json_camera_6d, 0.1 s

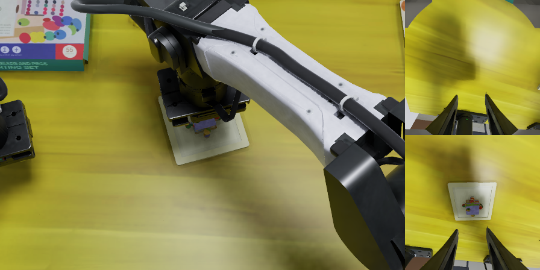R 2 -30 820, 2 31 95, 97 -24 6, 45. L -252 29 807, 2 32 95, 96 -28 7, 45. Camera 853, -2 -31 -95
{"right": {"position": [0.002, -0.030, 0.820], "rotation": [-0.244, -0.919, 0.310, 0.969, -0.239, 0.056], "gripper": 0.045}, "left": {"position": [-0.252, 0.029, 0.807], "rotation": [-0.286, -0.907, 0.310, 0.958, -0.277, 0.072], "gripper": 0.045}}

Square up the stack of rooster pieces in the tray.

{"right": {"position": [0.002, -0.030, 0.820], "rotation": [-0.244, -0.919, 0.310, 0.969, -0.239, 0.056], "gripper": 0.046}, "left": {"position": [-0.260, 0.031, 0.808], "rotation": [-0.251, -0.916, 0.313, 0.968, -0.244, 0.061], "gripper": 0.046}}
